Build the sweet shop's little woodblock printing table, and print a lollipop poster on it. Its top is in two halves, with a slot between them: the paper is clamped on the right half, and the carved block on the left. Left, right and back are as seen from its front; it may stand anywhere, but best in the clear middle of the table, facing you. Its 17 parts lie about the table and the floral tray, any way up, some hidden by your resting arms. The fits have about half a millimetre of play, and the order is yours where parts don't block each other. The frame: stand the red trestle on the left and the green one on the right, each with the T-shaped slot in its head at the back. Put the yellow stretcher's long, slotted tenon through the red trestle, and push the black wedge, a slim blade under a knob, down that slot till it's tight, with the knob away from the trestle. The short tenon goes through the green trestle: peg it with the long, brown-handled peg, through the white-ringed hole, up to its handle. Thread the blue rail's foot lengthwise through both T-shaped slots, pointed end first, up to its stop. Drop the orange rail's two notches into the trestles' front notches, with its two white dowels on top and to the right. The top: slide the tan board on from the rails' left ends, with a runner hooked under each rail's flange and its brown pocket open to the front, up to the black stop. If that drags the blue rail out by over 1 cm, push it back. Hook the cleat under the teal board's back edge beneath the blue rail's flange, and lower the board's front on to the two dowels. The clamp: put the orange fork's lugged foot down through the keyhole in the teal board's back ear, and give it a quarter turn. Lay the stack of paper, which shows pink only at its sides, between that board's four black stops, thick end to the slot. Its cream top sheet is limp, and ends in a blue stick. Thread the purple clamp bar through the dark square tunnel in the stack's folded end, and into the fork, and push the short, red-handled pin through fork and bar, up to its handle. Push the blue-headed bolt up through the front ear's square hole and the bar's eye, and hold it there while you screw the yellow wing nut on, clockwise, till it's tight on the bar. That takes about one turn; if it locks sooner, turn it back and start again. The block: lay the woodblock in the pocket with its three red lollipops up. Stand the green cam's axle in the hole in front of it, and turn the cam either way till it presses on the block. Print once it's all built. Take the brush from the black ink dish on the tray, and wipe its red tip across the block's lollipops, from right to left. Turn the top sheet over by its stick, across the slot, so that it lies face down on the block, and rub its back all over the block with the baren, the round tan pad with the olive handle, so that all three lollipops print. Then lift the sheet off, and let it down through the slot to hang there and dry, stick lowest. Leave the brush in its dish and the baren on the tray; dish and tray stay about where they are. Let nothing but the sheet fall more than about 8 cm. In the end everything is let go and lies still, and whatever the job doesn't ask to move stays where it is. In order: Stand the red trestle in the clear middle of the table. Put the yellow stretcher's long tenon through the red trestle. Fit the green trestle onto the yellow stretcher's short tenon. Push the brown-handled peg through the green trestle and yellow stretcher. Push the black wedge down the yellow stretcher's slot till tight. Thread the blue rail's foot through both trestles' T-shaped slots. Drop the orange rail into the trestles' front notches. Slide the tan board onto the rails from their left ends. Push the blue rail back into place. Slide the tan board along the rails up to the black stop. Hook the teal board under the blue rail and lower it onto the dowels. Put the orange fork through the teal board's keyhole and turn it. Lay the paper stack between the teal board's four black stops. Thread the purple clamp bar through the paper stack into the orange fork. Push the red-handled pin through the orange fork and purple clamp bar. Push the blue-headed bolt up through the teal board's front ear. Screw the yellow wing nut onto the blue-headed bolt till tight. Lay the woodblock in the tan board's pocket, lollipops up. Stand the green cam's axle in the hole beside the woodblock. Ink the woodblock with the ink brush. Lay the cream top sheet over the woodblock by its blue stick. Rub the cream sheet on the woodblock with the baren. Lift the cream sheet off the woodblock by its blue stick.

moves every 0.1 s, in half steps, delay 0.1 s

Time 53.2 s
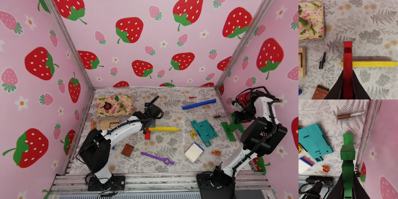C550 R642685356501600501600499509016 L498691362502585552600499497016

R497488495 L496514489493500502490
R497490497 L496514489493500502490
R500490500 L496514489493500502490
R500490503 L496514489493500502490
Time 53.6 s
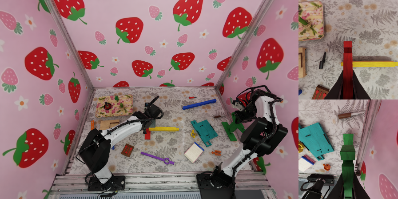C550 R641685355500600499600500509016 L498691362502585552600499497016

R502490504 L496514489493500502490
R502492504 L496514489493500502490
R500496503 L496514489493500502490
L496514489493500502490
